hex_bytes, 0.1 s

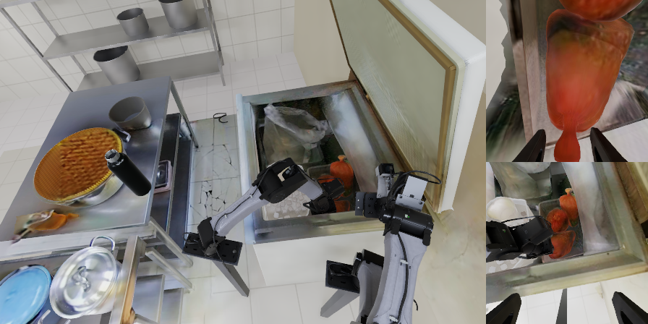R 298 715 352, 8 77 63, 99 0 -13, 92. L 222 1072 475, 28 96 3, 96 -28 7, 46. Camera 1243, -11 80 59, 99 14 0

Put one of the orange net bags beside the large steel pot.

8008008008008008000008007FC7FC800800800811
